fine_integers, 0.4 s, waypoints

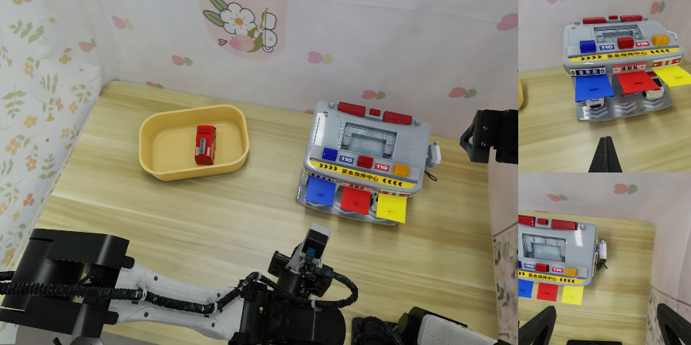R 277 -348 299, 47 3 -88, 4 -100 -2, 94. L 152 -110 116, 92 -28 -27, -29 -96 -1, 0. Camera -26 -35 741, 42 6 -90, 14 -99 0
27683,-34815,29925,-30262,-490,-7481,9400,15223,-11016,11556,23502,-3572,17809,0

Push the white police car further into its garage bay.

27681,-34814,29925,-30262,-490,-7481,9400,16228,-10838,11740,23230,-3241,18433,0
